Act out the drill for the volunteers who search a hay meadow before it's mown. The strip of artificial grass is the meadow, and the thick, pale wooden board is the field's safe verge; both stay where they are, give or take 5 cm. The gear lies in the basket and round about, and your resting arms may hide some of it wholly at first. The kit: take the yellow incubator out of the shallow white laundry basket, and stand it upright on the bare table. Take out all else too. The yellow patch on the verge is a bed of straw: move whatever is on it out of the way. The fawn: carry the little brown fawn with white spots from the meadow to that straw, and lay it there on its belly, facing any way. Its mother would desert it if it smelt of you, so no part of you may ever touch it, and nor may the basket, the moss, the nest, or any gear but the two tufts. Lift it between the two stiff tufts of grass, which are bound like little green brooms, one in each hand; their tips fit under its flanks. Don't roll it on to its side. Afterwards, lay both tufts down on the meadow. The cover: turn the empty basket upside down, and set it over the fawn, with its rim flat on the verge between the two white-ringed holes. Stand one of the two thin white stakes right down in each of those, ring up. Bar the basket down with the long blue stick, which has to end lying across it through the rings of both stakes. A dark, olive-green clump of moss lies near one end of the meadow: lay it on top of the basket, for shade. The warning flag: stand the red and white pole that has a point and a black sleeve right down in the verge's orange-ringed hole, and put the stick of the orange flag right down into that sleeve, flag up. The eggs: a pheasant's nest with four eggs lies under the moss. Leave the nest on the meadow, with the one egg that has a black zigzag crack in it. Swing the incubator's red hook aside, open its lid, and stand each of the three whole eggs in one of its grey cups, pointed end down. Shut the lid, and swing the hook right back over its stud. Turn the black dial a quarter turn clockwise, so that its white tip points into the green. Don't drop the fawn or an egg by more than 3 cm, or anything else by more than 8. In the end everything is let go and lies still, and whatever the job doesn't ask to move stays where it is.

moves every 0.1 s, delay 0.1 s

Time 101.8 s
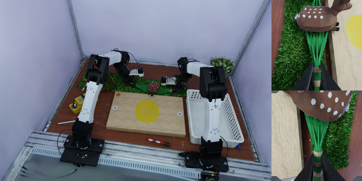C545 R570713460476595520511482598021 L509712470556581483484491402019

R496476509505499501490 L500484505504500501490
R496479508505499501490 L500487504504500501490
R496479508506499501490 L500487504504500501490
R496479509506499501490 L500487505504500501490
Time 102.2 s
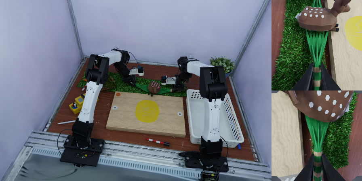C545 R570712460476595520511483598021 L509711470555582483484491402019

R496481508506499502490 L500487505504500501490
R497482507505499502490 L501489504504500500490
R498486504504500501490 L501492502
R498488502503500501490 L501493501
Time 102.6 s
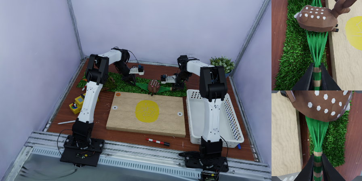C545 R570709462476595522511480597021 L509710471555582485484493402019

R498491502 L501494500
R499495501 L500496500
hold
R499502499 L500503500
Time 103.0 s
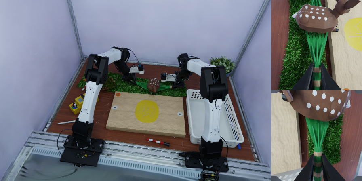C545 R569707462476594524511478597021 L510707472555582487483495401019

R500502499 L500504500
R500502499 L500504499
R500502499 L499504499
R499502499 L500503499
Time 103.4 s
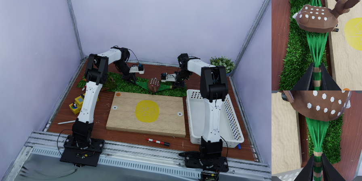C545 R569707462476594524511478597021 L510708471555582487484495401019

L500502500
R500502499
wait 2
R500501497 L500501498
R499501496 L499501496
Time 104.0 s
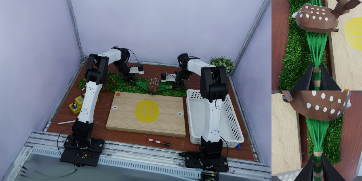C545 R569707462475594524511478597021 L510708471555582487484495401019

R498500491 L498501491
R497500485 L498497487
R497499481 L498492484
R496496481 L498489484
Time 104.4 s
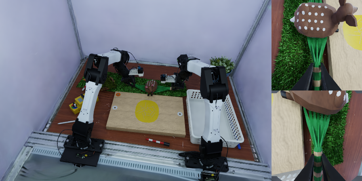C545 R568707458475594522510480597021 L508710467554583484484492402019

R496496481502500500490 L498490482503499499490
R496498480 L498493480
R496500478501499500490 L497495477
R496501477 L497496476503499499490
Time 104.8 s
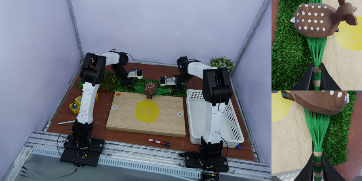C545 R566706450475594522509480598021 L507709459554582485485492402019

R495500476 L496496476503498499490
R495500476502500500490 L496496476503498499490
R495500476502499500490 L496496477503498499490
R496501477 L497497477503498499490
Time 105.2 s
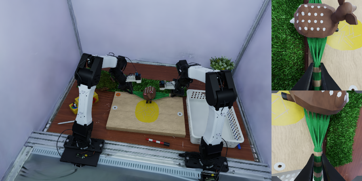C545 R564705441474594521507480598021 L504709449555582485486491401019

R496502477 L496498476503498499490
R496503476502500499490 L496498476503498500490
R496503476 L496498476502498500490
R497502476502500499490 L496498476502498500490
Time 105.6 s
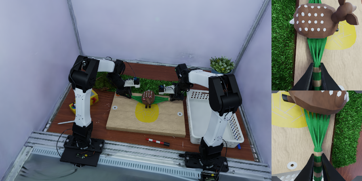C545 R562705432473594521505480598021 L502708439555582486488492401019

R497503477 L496499476502498499490
R498504478501500498490 L495499477502497500490
R500504486 L497499485502498500490
R501505489 L498500489
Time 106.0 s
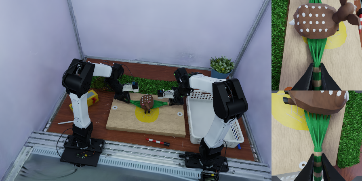C545 R559705425472594521503479598021 L501708429555582487489492401019

R502506490 L499501492
R502507488 L498503490
R503505492 L499501494
R503505495 L499501496
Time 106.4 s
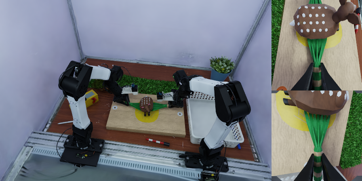C545 R559705421472594521503479598021 L500708426555583488490492401019

R503507495 L499502497
R503509494 L499504495
R503510495 L499505496
R504509498 L500505498
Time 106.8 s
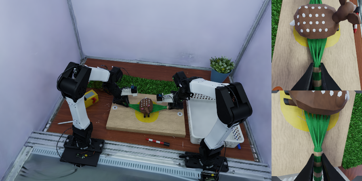C545 R558706419472594520504480598021 L499709424555582488490492401019

R504509500 L500504501
R504508501 L500503502
R504506502 L500502502
R504505502 L500502502
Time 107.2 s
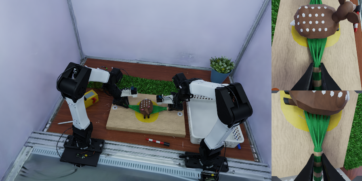C545 R558707418472594521504480598021 L499710424555582489490493401019

R504505501 L500502501
R504505501 L500502501
R504505501
R504504501
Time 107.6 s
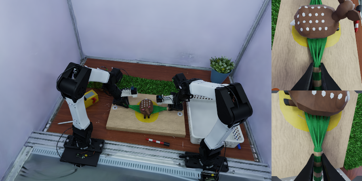C545 R559708418473594521504479598021 L499710424556582489490494401019

R503502502
R502501502
hold
hold
